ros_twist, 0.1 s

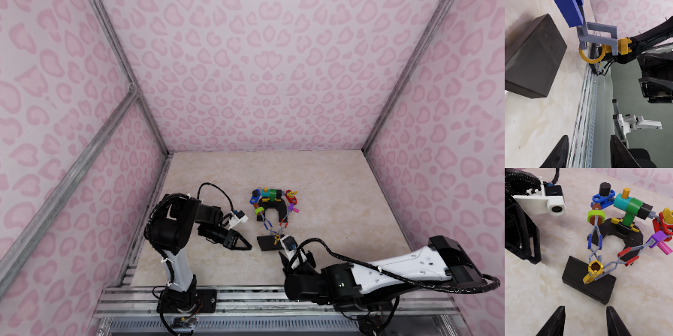R 119 -40 144, 77 39 -51, 50 -86 10, 35. L 162 91 76, -34 -92 -21, -31 -10 95, 37. Camera -133 67 872, 66 0 -75, -1 -100 -1

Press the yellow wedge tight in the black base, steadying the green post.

right_twist: {linear: {x: 0.013, y: 0.006, z: -0.024}, angular: {x: 0.04, y: 0.02, z: -0.01}}
right_gripper: {position: 0.034}
left_twist: {linear: {x: 0.000, y: 0.000, z: 0.000}, angular: {x: 0.00, y: 0.00, z: 0.00}}
left_gripper: {position: 0.038}
